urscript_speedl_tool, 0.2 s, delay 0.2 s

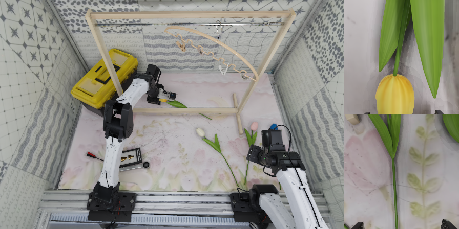R 361 816 267, 15 92 36, 93 0 -37, 69. L -80 888 623, 26 94 23, -24 30 -92, 56. Camera 921, -1 86 51, 100 1 0

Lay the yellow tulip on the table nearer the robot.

speedl(in_tool([0.000, 0.000, 0.000, 0.00, 0.00, 0.00]), a=5) # right
rq_move(64) # right
speedl(in_tool([-0.005, 0.000, 0.032, 0.04, 0.01, 0.01]), a=5) # left
rq_move(102) # left
